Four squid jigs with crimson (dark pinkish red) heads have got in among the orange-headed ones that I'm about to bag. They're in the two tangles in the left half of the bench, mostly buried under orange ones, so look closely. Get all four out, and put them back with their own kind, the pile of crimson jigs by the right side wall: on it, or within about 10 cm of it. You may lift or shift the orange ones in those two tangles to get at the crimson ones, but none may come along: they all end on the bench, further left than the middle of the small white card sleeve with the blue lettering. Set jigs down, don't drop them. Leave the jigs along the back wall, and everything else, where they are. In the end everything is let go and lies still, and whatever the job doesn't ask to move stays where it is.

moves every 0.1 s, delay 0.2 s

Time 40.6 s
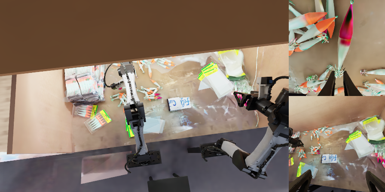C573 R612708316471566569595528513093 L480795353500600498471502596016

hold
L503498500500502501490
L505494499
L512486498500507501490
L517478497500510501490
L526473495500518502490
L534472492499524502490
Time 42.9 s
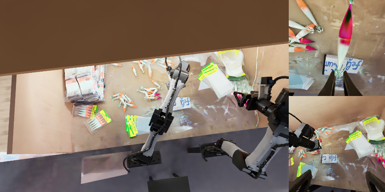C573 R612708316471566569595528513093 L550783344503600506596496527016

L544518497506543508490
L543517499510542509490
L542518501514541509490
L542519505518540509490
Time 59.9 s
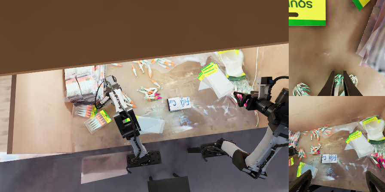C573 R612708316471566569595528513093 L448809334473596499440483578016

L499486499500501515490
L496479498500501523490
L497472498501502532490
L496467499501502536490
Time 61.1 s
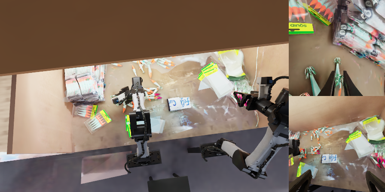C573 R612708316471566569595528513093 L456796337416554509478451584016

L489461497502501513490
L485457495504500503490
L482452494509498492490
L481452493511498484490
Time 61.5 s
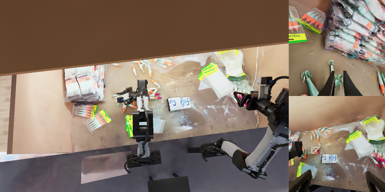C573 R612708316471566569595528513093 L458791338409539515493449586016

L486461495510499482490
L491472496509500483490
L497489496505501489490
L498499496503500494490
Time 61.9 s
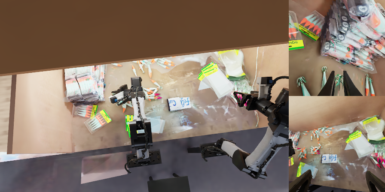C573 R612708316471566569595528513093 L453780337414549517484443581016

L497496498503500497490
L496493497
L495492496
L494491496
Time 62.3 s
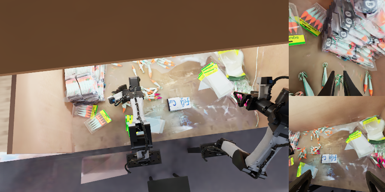C573 R612708316471566569595528513093 L454781337419555519480444580016

L494491496502498501490
L494491496502498502490
L494491496502498502490
L496491497
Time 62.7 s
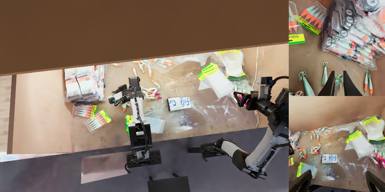C573 R612708316471566569595528513093 L453782337419556519480444580016

L497491498
L498493499
L499496500
L499498500
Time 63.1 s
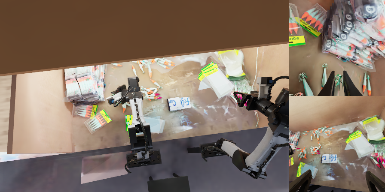C573 R612708316471566569595528513093 L452780336419556519479443579016

hold
hold
hold
hold
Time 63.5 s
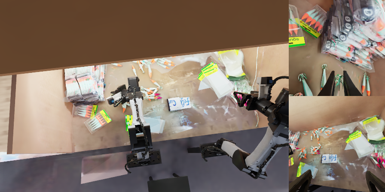C573 R612708316471566569595528513093 L452780336419555519479442579016

hold
hold
L503501501499500497490
L505501501498499494490
L511501500496498488490
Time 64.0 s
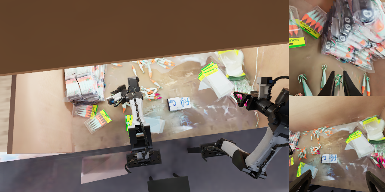C573 R612708316471566569595528513093 L452779336418554518479442579016

L518504501494498482490
L534512498491500476490
L547520494488503473490
L564523490488508473490
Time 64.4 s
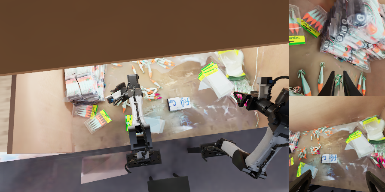C573 R612708316471566569595528513093 L453775337422560517473443577016

L576524489490512475490
L585522489493517479490
L590516489497519482490
L591512488500521484490
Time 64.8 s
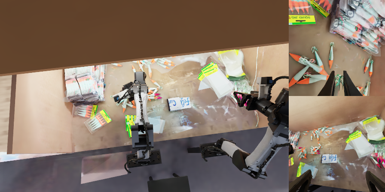C573 R612708316471566569595528513093 L471778338437575518469454584016

L590510490502521485490
L589511492502521486490
L588511494503521486490
L589511495503521486490
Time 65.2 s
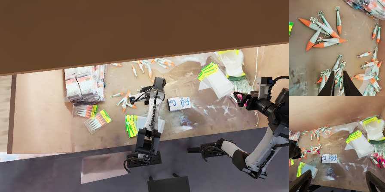C573 R612708316471566569595528513093 L499781335452582532485457589016

L588510495503521486490
L589508496503521486490
L589510496503522486490
L590511497502522487490
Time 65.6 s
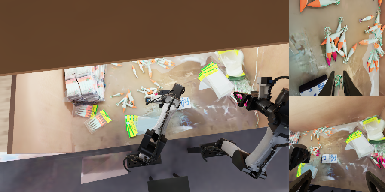C573 R612708316471566569595528513093 L526783333469584545503454589016

L592512499502523487490
L594511501502523487490
L595509501503524487490
L596508500503525487490
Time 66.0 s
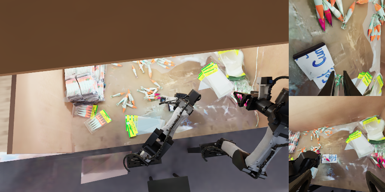C573 R612708316471566569595528513093 L553785332489584553518449584016

L596507499503526488490
L597507498503526488490
L598506498504527488490
L598507496504527488490
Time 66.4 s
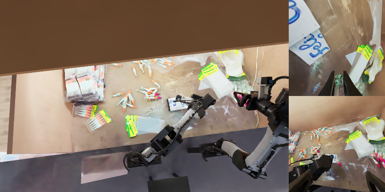C573 R612708316471566569595528513093 L580787331509582557530443576016

L598507495504528488490
L597507495504528489490
L596507495504528489490
L588512496503525490490
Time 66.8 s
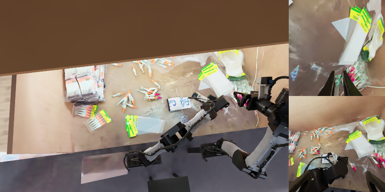C573 R612708316471566569595528513093 L608789331530577556541436565016

L580517497502523491490
L566525499501519494490
L555531502501515496490
L541535502500511497490
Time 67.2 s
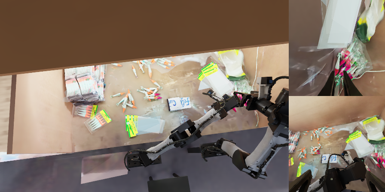C573 R612708316471566569595528513093 L633792332548571552547430553016

L531536501499509498490
L522532497498508499490
L518525496499507499490
L514518495499506499490
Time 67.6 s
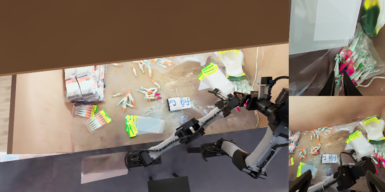C573 R612708316471566569595528513093 L643801335552569550548428550016

L512513494499506498490
L511510493499506498490
L510509493499506498490
L510509493499506498514
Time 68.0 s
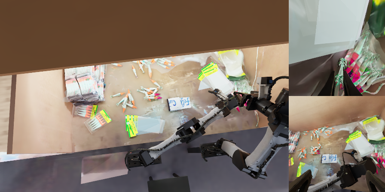C573 R612708316471566569595528513093 L644805336552570549549428550016

L510510493499506498511
L509510494499505499509
L506509495499503500500
L504504496
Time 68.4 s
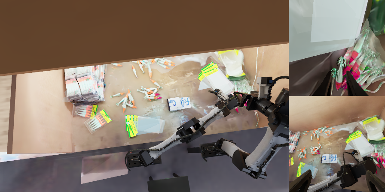C573 R612708316471566569595528513093 L646806335554569548549428548026

L501502497
L500502498
L499502499
hold
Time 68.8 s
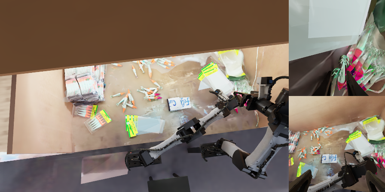C573 R612708316471566569595528513093 L647807334556569546550428548026

L499502500
L498502500
L498502500
L498502500
L498502500
L498502500
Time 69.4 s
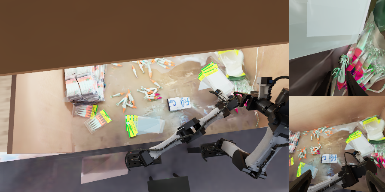C573 R612708316471566569595528513093 L648807334556569546550427547026

L498501500
L498501500
L498502500
L498502500
L498502500
L498501500
L498501500
L498502500
L498501500
L498501500
L498501500
L499501500
L498502500
L498501500
L498497499
L497494499
L493482497
L490471494
L479455488
L472441485
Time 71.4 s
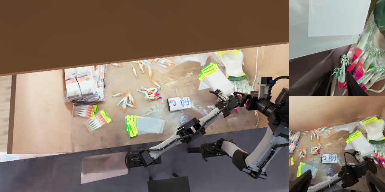C573 R612708316471566569595528513093 L647807334555570546551429548026

L461432487500496498500
L456425492501494497500
L446434501498489500500
L435449508495484504500
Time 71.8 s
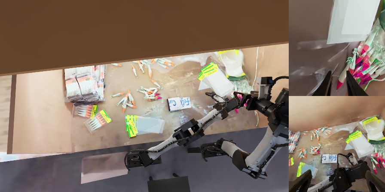C573 R612708316471566569595528513093 L634801326547578541557437553026

L424466516492480509500
L415479516489478513500
L413483512487478515500
L413483509487478516500
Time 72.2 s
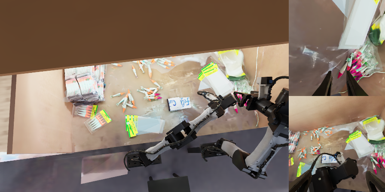C573 R612708316471566569595528513093 L614790327535584541554446565026

L413480507487478516500
L415476508488479515500
L416473509489479515500
L415473508490479515500
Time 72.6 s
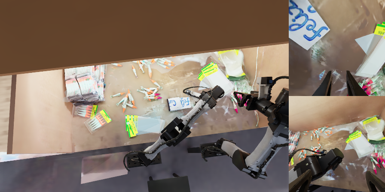C573 R612708316471566569595528513093 L587791330508595530546470583026

L418478506490480514500
L420486504490481514500
L425494504492482512500
L430500505494482510500
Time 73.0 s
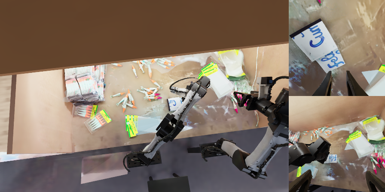C573 R612708316471566569595528513093 L561788334487598516530489595026

L439508505496484508500
L445513504496485507500
L459516504499489505500
L471519505501492504500
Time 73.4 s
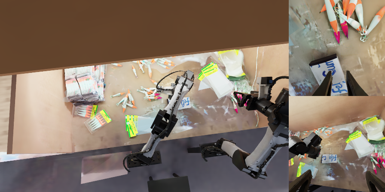C573 R612708316471566569595528513093 L539791335475597503513501599026

L485523506502496502500
L495523509504498501500
L499519511505498500500
L499515510505498500500
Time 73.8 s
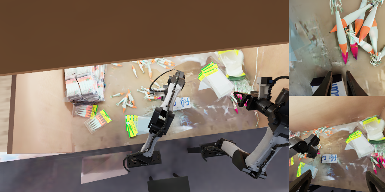C573 R612708316471566569595528513093 L530796334470595496505506600026

L499508510505498499500
L499503510505499499500
L499500509505499500500
L498500507504499500500
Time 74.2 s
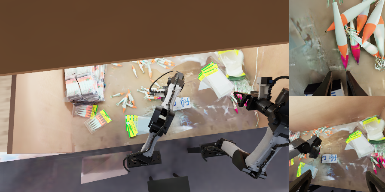C573 R612708316471566569595528513093 L530802335470595497505505600026

L498499506503499500500
L498499506503499500500
L498498506503499500500
L498498505
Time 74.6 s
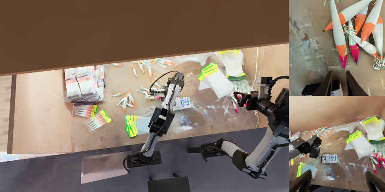C573 R612708316471566569595528513093 L530802335470595498505504600026

L499498503
L500498501
hold
hold
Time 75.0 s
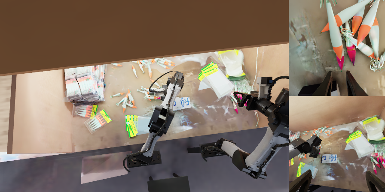C573 R612708316471566569595528513093 L530802337470595499504502600026

hold
L500502500
L499505501500499500500
L498510501
L498514502500498500500
L498518501
L499519501
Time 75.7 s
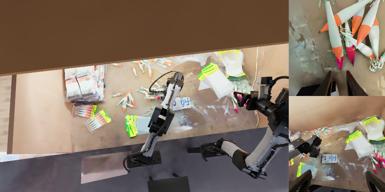C573 R612708316471566569595528513093 L529803337470595500503501600026

L500519500
L500517500
L498513500
L497509500
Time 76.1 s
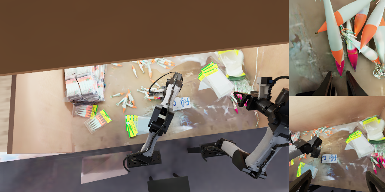C573 R612708316471566569595528513093 L529806337470595500502501600026

L492508499
L488507499
L487506499
L489504500
